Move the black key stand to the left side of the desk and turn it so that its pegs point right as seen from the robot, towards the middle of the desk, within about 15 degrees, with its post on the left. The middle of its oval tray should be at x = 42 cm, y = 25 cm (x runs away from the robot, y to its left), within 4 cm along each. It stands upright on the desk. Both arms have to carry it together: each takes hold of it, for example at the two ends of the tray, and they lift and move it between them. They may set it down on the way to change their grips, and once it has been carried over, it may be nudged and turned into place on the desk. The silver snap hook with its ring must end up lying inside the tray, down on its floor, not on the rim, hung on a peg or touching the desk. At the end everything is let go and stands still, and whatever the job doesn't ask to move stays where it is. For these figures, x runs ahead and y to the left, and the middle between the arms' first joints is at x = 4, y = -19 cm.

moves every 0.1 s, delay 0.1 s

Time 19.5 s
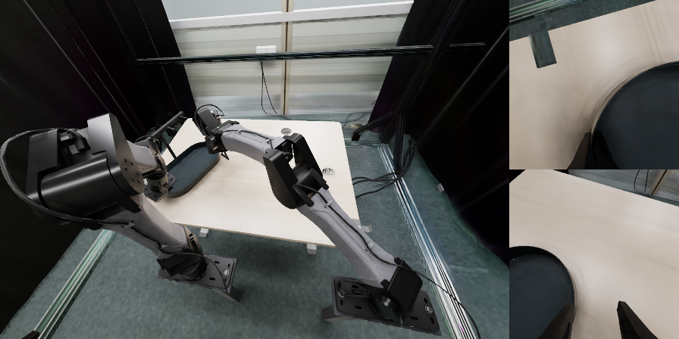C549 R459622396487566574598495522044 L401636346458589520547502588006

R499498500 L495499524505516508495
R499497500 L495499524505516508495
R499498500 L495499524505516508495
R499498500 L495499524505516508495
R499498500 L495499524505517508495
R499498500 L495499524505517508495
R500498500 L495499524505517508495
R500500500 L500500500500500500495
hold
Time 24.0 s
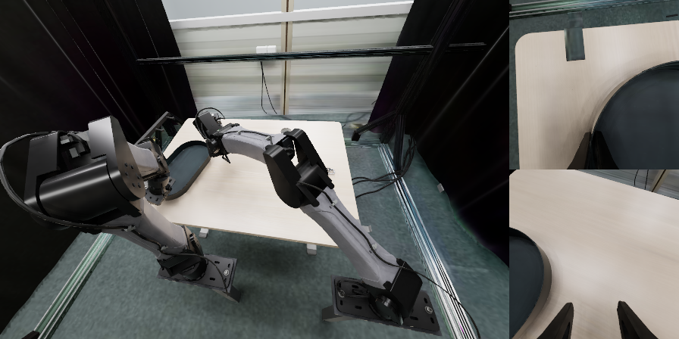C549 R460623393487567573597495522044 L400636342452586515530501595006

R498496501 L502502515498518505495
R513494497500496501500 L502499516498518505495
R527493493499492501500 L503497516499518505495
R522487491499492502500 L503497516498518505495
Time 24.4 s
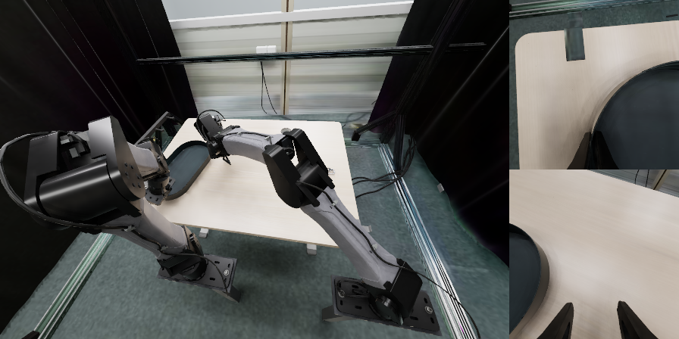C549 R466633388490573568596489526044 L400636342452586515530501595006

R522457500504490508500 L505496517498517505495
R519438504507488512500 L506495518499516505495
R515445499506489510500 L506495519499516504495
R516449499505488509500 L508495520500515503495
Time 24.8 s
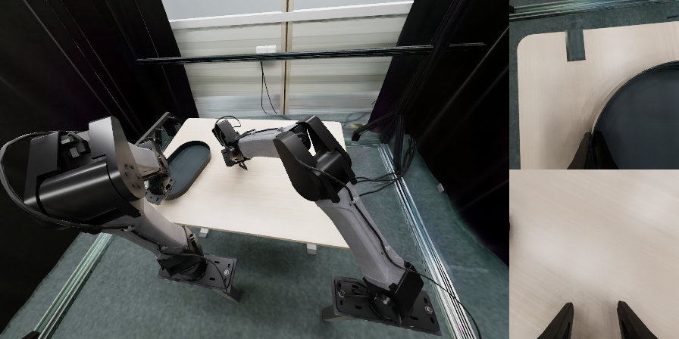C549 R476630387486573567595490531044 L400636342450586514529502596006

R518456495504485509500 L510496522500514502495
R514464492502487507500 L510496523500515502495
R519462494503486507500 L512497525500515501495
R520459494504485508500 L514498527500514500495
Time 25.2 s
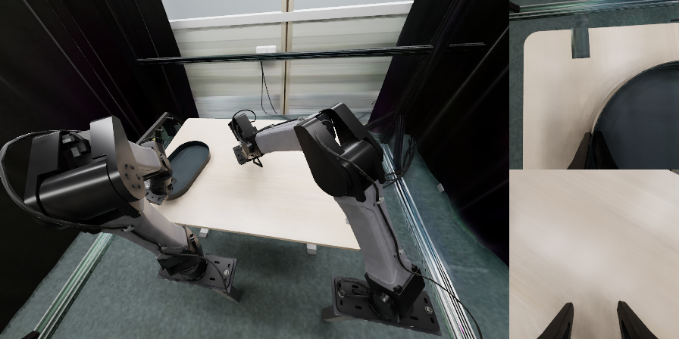C549 R486627385479574564591492540044 L401635341449585511525503597006

R514462492503486508500 L513498528501515500495
R518461493503486508500 L514499529501514499495
R519461492504484508500 L514500530502513499495
R514466490503486507500 L513499530502514499495
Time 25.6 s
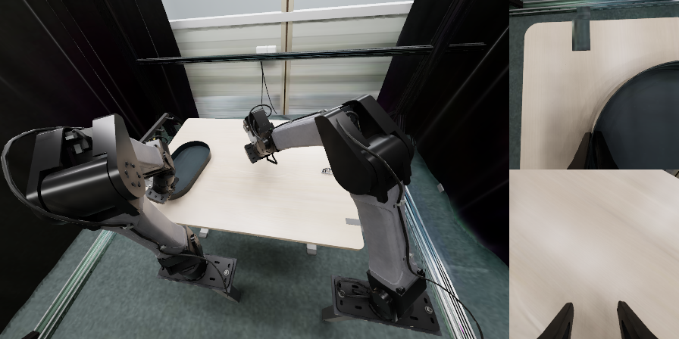C549 R496626382473576560587494548044 L403636342450586508522504597006

R519466491503485507500 L512499530503514500495
R520467490503484507500 L512499530503514500495
R515470488503485507500 L511499530503515500495
R519470489503485506500 L510499531503516499495
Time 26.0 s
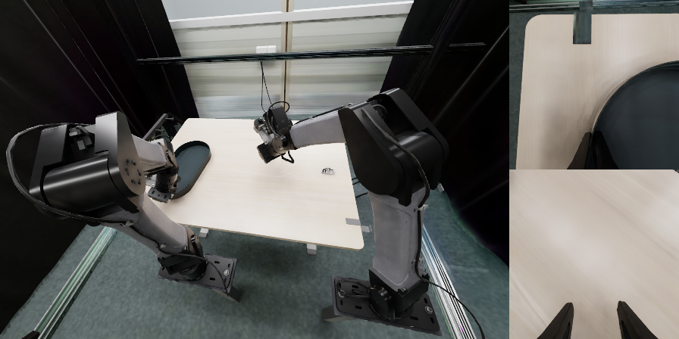C549 R505625380468576556584495555044 L404636342449586506519504598006

R520471486503483506500 L508499530503517499495
R514473486502485506500 L508499530503518499495
R521475484502484506505 L508499530503518499537
R522477481501483505505 L508499530503518499537
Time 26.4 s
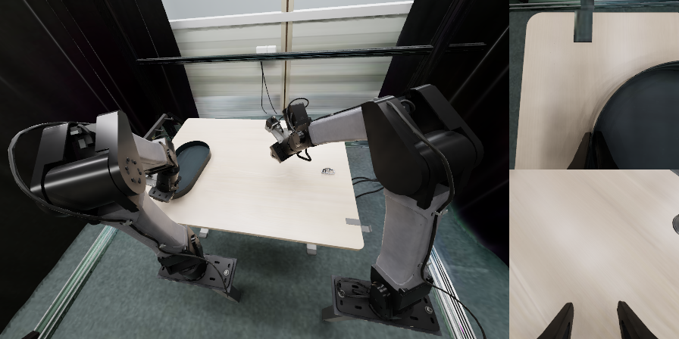C549 R515623379461575553577495563047 L405637342450586505519505598028

R516480480500484505500 L507498531504518500525
R520480480499484504500 L505496529504517500500
R522482478499482505500 L503496526503516500500
R516482477499484505500 L501495522502514501500
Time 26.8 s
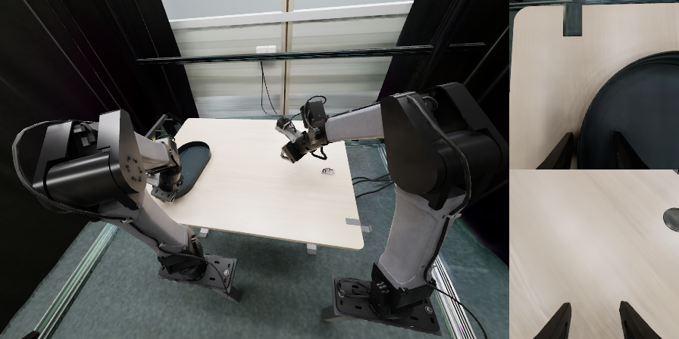C549 R525623377457576548571496571048 L407637345452587510524502597041

R521484476499484505500 L498489514501509502500
R520485474499483505500 L496482505500504503500
R513484476499484505500 L495481503500502503500
R519485475499484505500 L495475497500498507500
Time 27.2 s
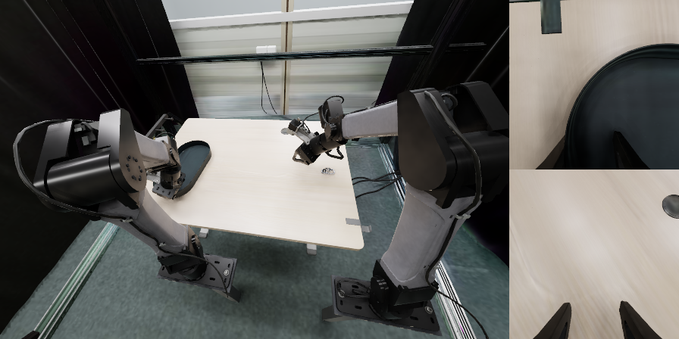C549 R534625374454578543565496576048 L408637347454588512527501596041

R521486474498483505500 L496469492501494510500
R514484477499485506500 L495469492501494511500
R518486478499485506505 L488461486501493511500
R519486479499483507505 L483456478499492510500
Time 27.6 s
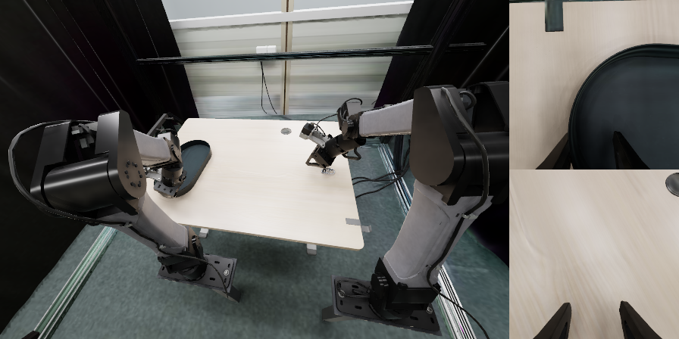C549 R544627370452579537557496582051 L410633347453587513524499597041

R512485483499485507500 L483460478499494509500
R516488484498486507500 L481459473497496508500
R512493481497486507500 L479462468495497508500
R512494480496486508500 L479461467495498507500
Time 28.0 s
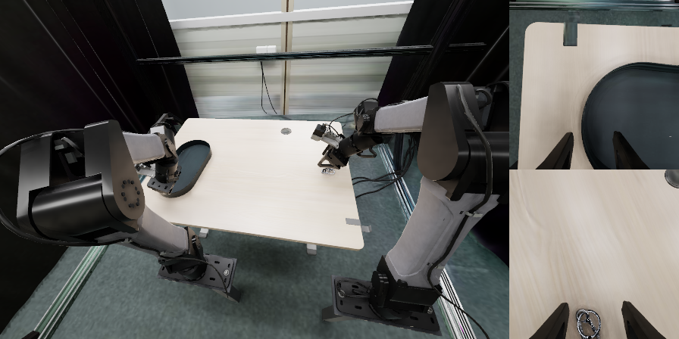C549 R553626368449580533547494588053 L408624343451586513519496598041

R506491483497490508500 L484467474495500507500
R502488485497491509500 L486471477494501507500
R498487486498492509500 L488476478494502506500
R499487488498493509500 L488475478494501506500
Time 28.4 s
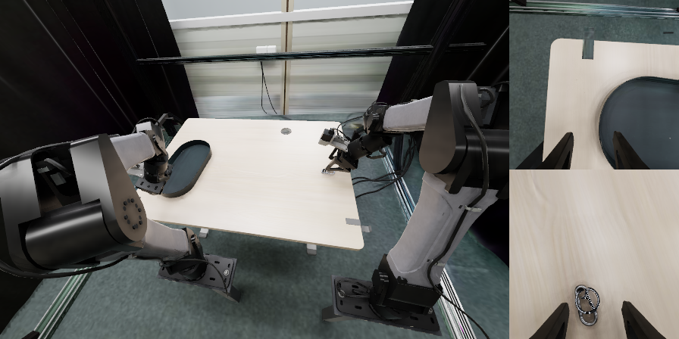C549 R559629365448581527540494592053 L405618339450586511517497598041

R500488488497494509500 L488474480496501506500
R498487489497495509500 L489475483496502506500
R496486490497495510500 L490478483496502505500
R496486490497496510500 L490479483496502505500
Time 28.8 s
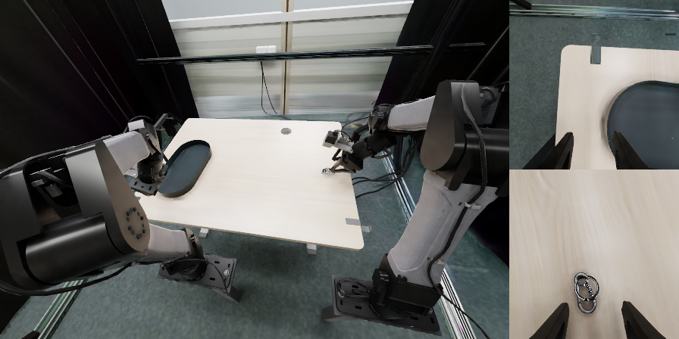C549 R561629364448581525536494593053 L404615336449585511517498598041

R496486490497497510500 L490479484497502505500
R496486490497497510500 L491479485497502505500
R493485491497498510500 L492481487497502505500
R491485493497498510500 L492483489497502506500
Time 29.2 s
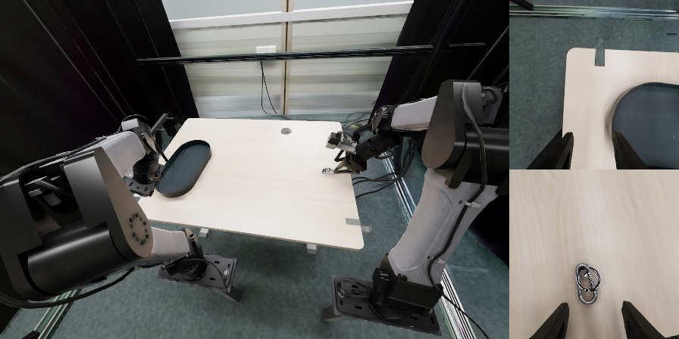C549 R564630363447582524534494594053 L403613335450586511518498598041

R489484493497499510500 L493485489497501506500
R489484494497500510500 L492485489497501506500
R489484493497500510500 L492485489497501506500
R489484494497500510500 L492485490497501506500
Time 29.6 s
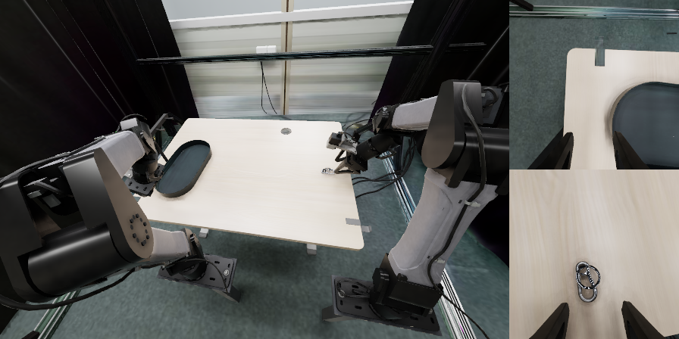C549 R564630363447581523533495594053 L403613334450586511519498598041

R490486494497500510500 L493486491498500505500
R491489494497500508500 L494491493498500505500
R493493493497500506500 L495496495498500503500
R495496495498500504500 L497499497
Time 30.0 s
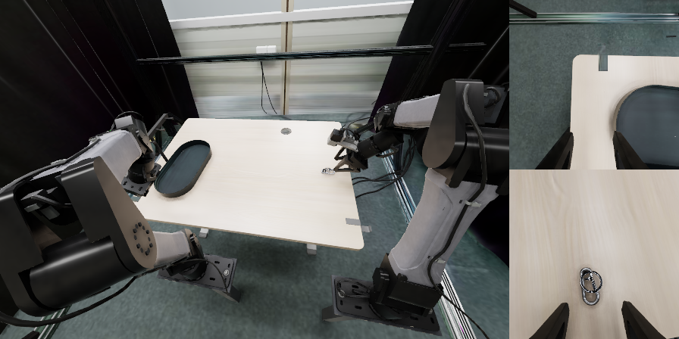C549 R562627362441578522533499594053 L402609332446584510520500598041

R497498497 L499501498
L500501500
hold
hold
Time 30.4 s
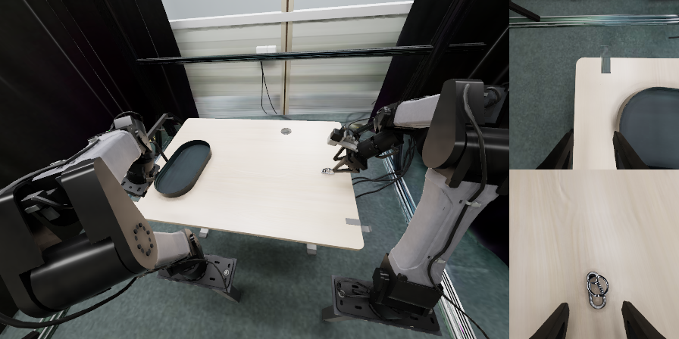C549 R561626361439577521533500594053 L401609332446583509519502598041

hold
R499513503501496499500
R497527505501491499500
R495532505501492499495
R493531506501494499495
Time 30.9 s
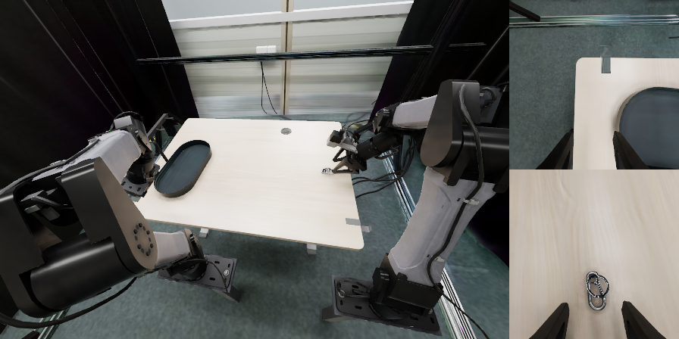C549 R561632361438577517529502596050 L401609332446583509519502598041

R495521506502497498495
R495517506503497498500
R495518503502498499500
R495519501
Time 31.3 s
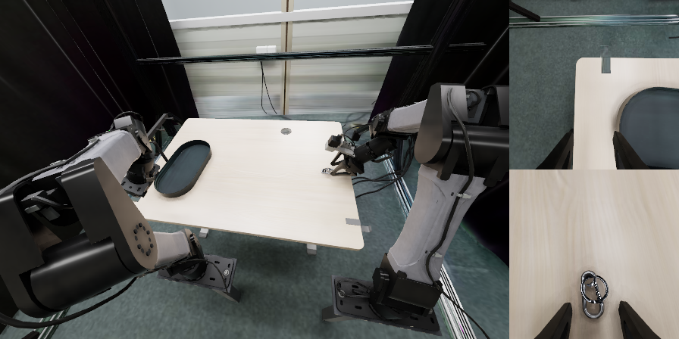C549 R561634363438577518528500596047 L401609332446583509519502598041

R495516500500498499495
R495514499500498499495
R495513499499498499495
R495512499500498499495
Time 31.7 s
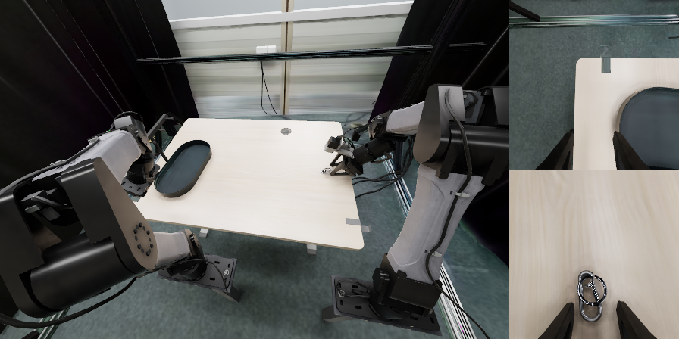C549 R561635363439577519528499596042 L401609332446583509519502598041

R495512499499498499495
R496511498499498499495
R497508498499499499495
R499507498499500499495
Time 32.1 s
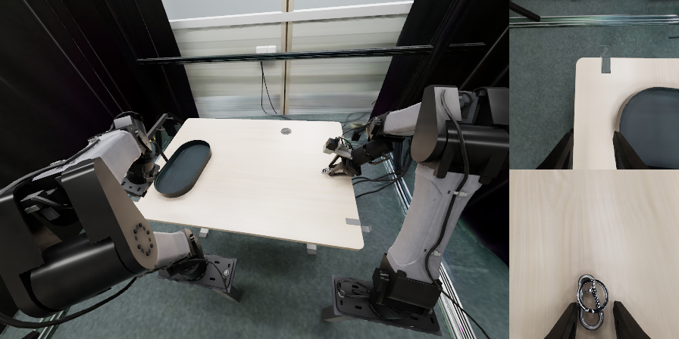C549 R559636363438576518527499596034 L401609332446583509519502598041

R500506498499500499495
R501506499499500498495
R502506499499500498495
R502506499499500497495
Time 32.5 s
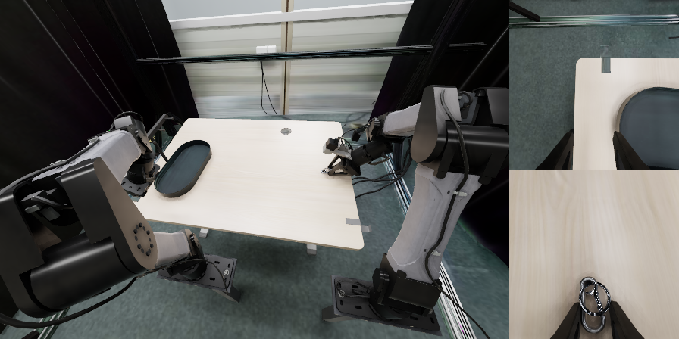C549 R559636363437575518527499596029 L401609332446583509519502598041

R502506499499500497495
R502506498499500497495
R502482498498500497508
R502457497
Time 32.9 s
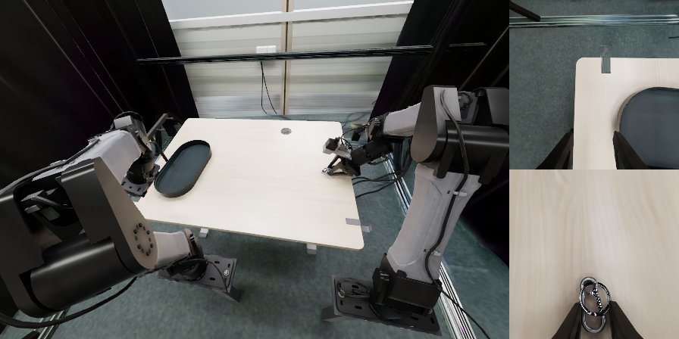C549 R559636363437575518527499596028 L401609332446583509519502598041

R502458499
R502459499
R503464500
R503467500
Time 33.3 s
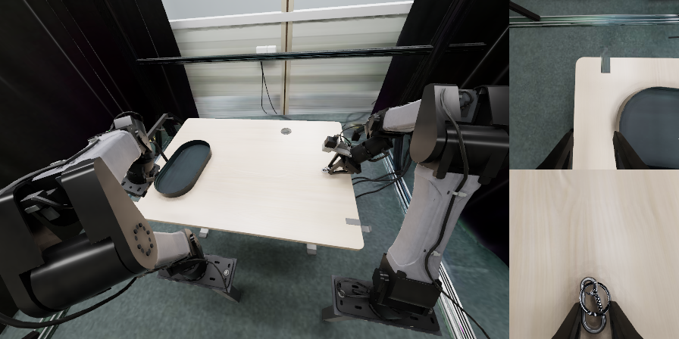C549 R559634362439578514525502597028 L401609332446583510519501598041

R503468502503501500500
R503467504504501500500
R503470504504501500500
R502479502503501501500
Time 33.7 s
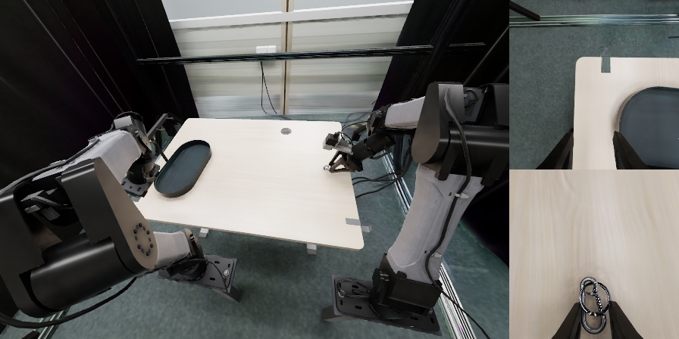C549 R559627363440578517525498597028 L401609332446584509519501598041

R500491499
R499500497
R499502499
R499502500
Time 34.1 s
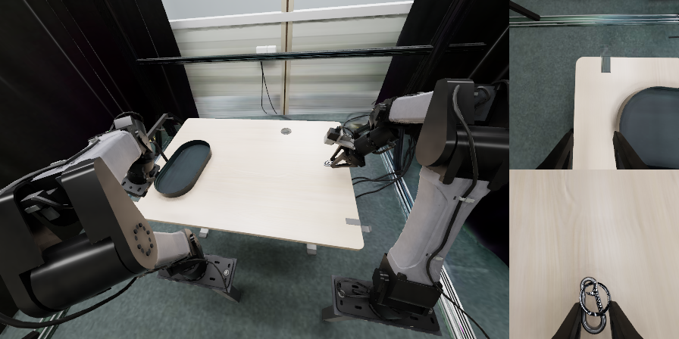C549 R559626363440578517525499597028 L401609332446583510519501598041

R499502500
hold
R499502500
R499502500
R500502500
R500503500
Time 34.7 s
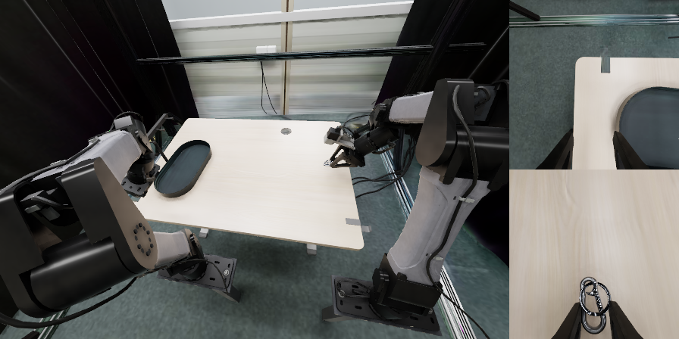C549 R559625363439577517525499597028 L401609332446583510519501598041

R500503500
R500503500
R500503500
R486500500500501500500
R471498500500502501500
R459494501
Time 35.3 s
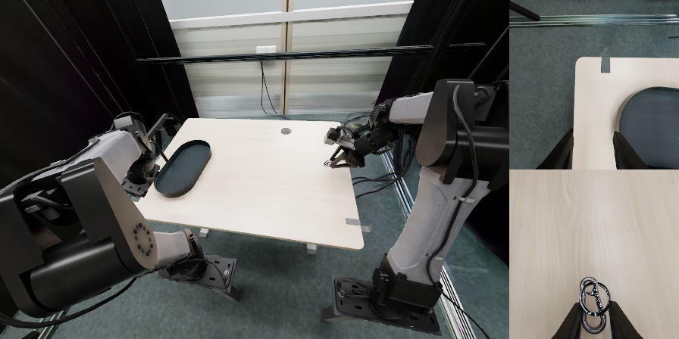C549 R557627362438577516527501596028 L401609332446583510519501598041

R463487505503502500500
R463480510505503500500
R464480510505505501500
R459482509504506501500
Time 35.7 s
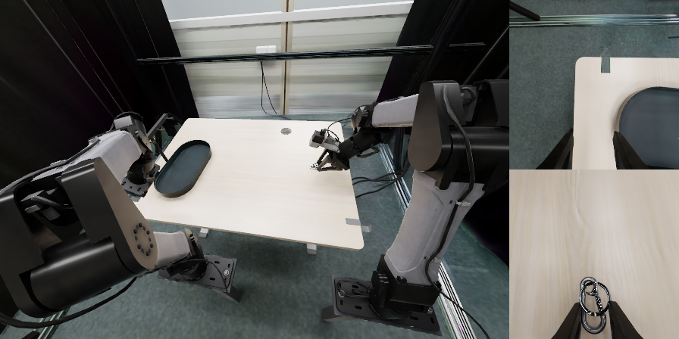C549 R545626362438577516527502596028 L401609332446583510519501598041

R464484508504505501500
R463483509504505501500
R463483510505506501500
R458482510505506501500
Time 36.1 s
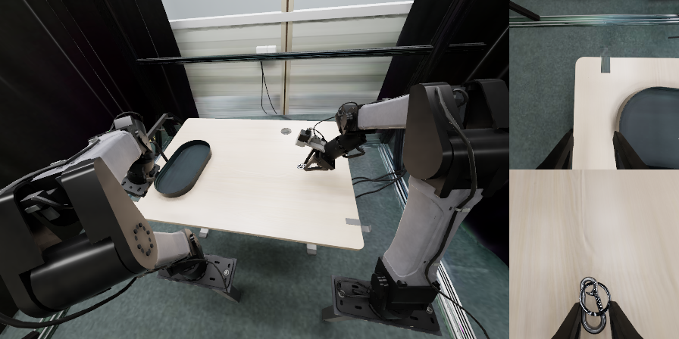C549 R533624361436576516529504596028 L401609332446583510519501598041

R465483510505505500500
R466484512506506499500
R466485513506507499500
R461485512506507498500
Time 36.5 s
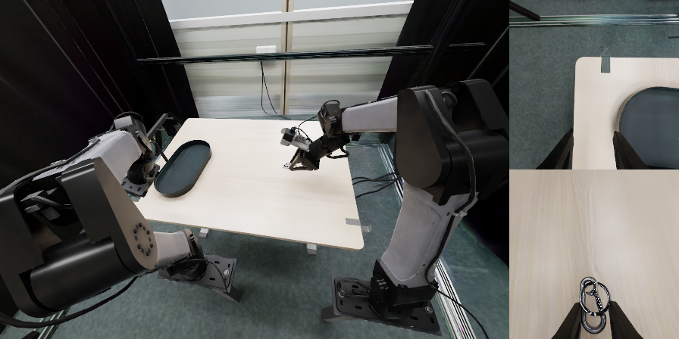C549 R519622361435574516530506595028 L401609332446583510519501598041

R467485512506506498500
R467484513507507499500
R466483516508508499500
R460482517509508499500
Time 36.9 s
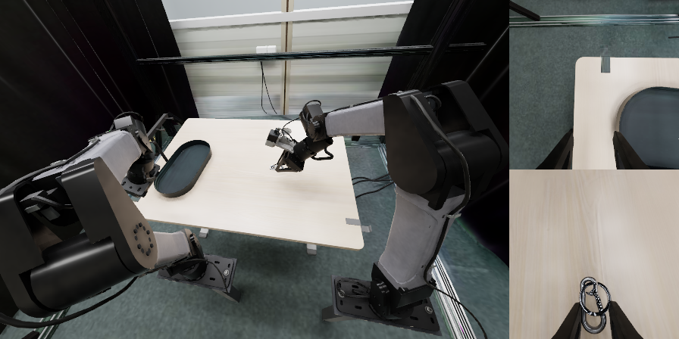C549 R507622360435574516532507595028 L401609332446583510519501598041

R466483516509507499500
R464482518509507500500
R463482522509508500500
R456482523510508501500
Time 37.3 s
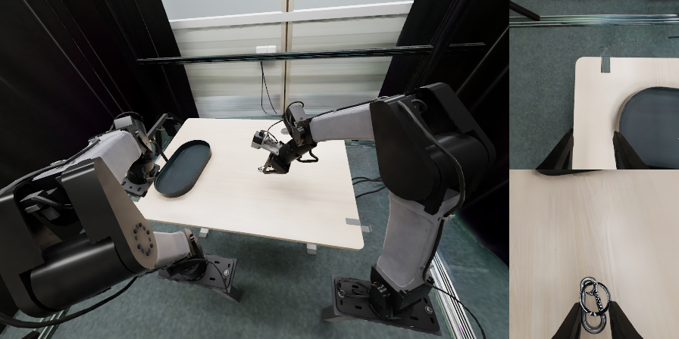C549 R496620359436574518533506594028 L401609332446583510519501598041

R461484524510507501500
R461490523508508501500
R461493524507509500500
R455492524508509501500
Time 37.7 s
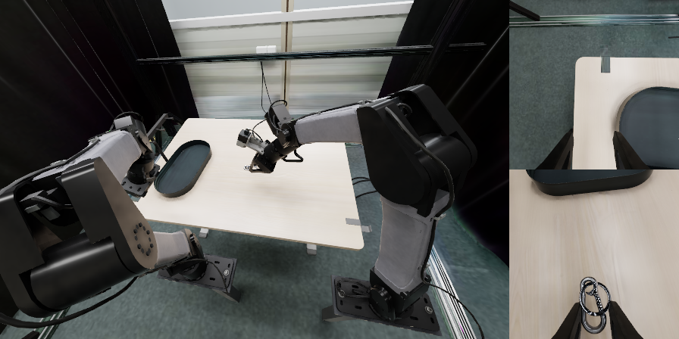C549 R486619359436574519535506594028 L401609332446583510519501598041

R460490522509508501500
R459490521509508502500
R458490524509509502500
R451490525510509502500
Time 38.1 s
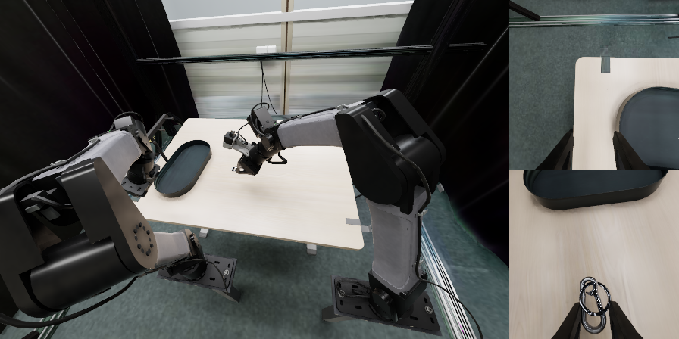C549 R473620360436574521537505593028 L401609332446583510519501598041

R458490522509508502500
R458490521509508502500
R457491522509509503500
R451492523509510503500
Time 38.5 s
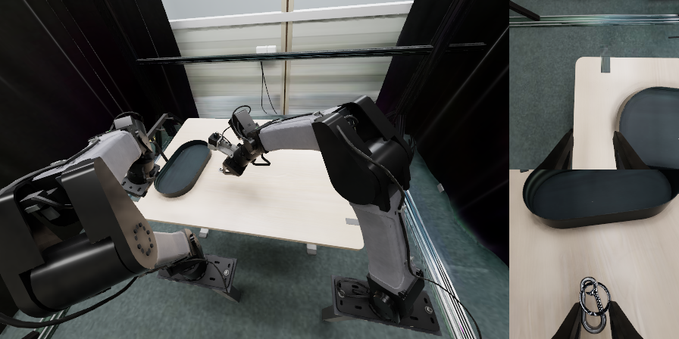C549 R461620361436573523539504592028 L401609332446583510519501598041

R458492519509509503500
R457493518509508503500
R456492520509509503500
R450492522509510504500
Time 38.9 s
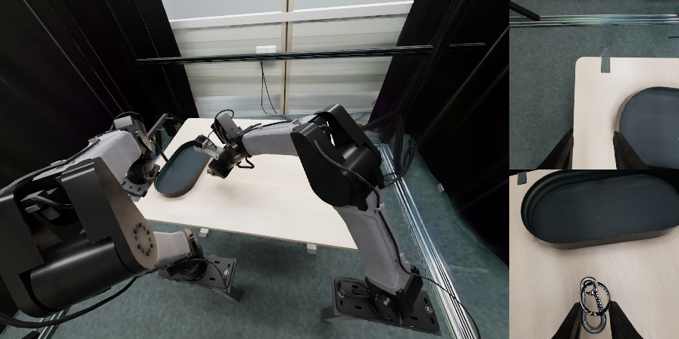C549 R448621362436572526540503591028 L401609332446583510519501598041

R459493517508509503500
R460497513507508502500
R459499514506509502500
R454500516507510502500
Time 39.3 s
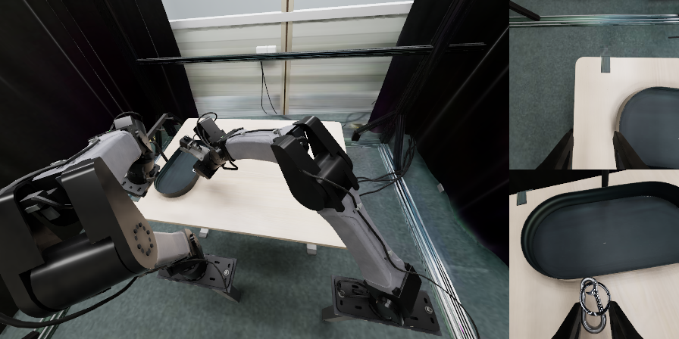C549 R438622363435570529542502591028 L401609332446583510519501598041

R464501512506509501500
R465506509505508501500
R464508510505509501500
R460509514505509502500
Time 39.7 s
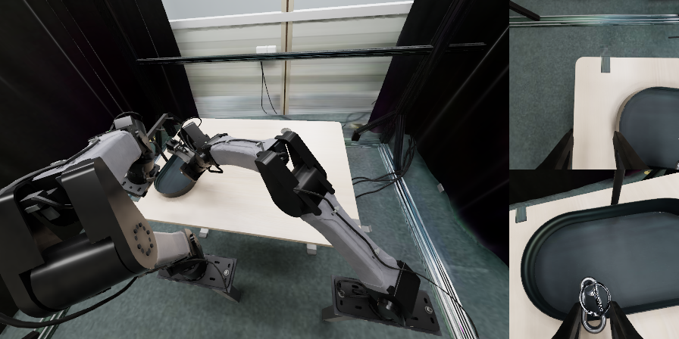C549 R424624364434568532544501590028 L401609332446583510519501598041

R467522510505509501500
R476533506504508499500
R487532505503508498500
R491521509504508500500
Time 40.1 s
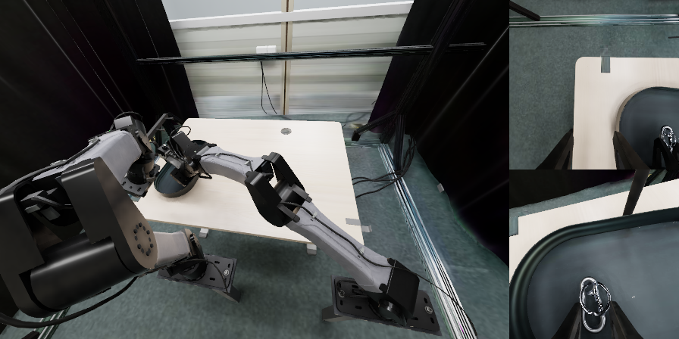C549 R416633364434568532545501589028 L401609332446583510519501598041

R495511510505507501500
R497511509505507500500
R497511509505507500500
R497511509505507500514
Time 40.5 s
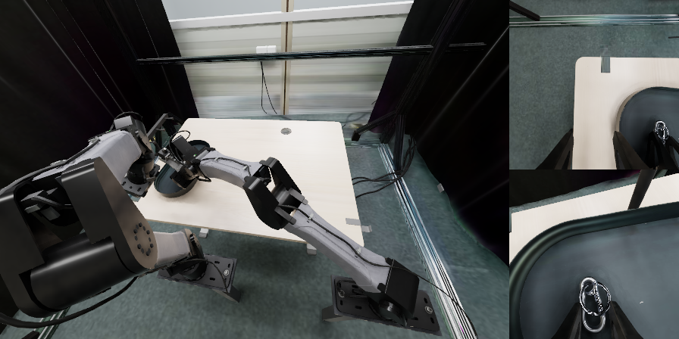C549 R416633364434568532545501589028 L401609332446583510519501598041

R497511509505507500513
R497511509504507500508
R498511507504506500500
R500510505502504499500
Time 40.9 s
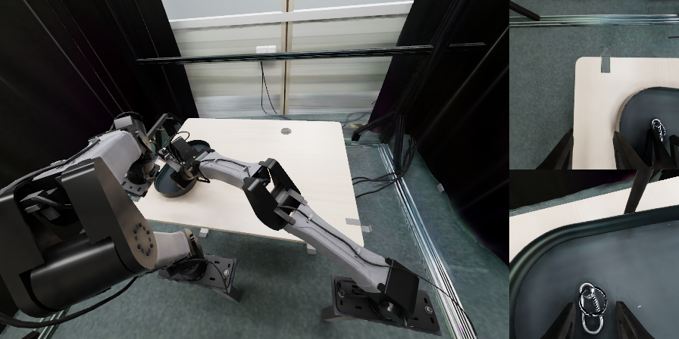C549 R415633365435565538549498587040 L401609332446583510519501598041

R503510503500503498500
R505498500
R507485498498501497500
R509473497
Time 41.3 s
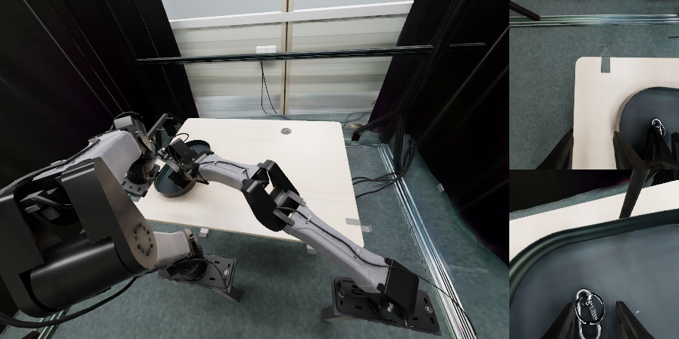C549 R415633366435565540550497586040 L401609332446583510519501598041

R511461497499500498500
R521447500501501502500
R532434503503501505500
R526434502504501506500
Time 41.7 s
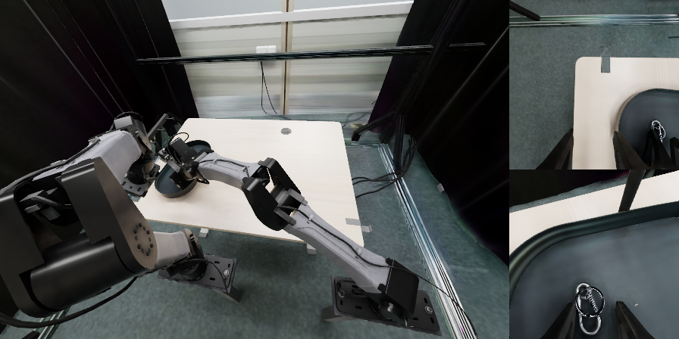C549 R420633362440571537551498586040 L401609332446583510519501598041

R517422497505500507500
R504428500506499508500
R504422483504497506500
R503426487505497506500
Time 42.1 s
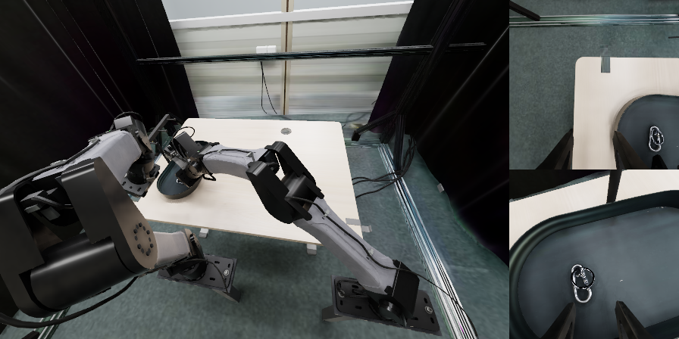C549 R426628362441571538552498585040 L401609332446583510519501598041

R503433488504497506500
R499440493505498506500
R499450495504498506500
R500454495504498505500
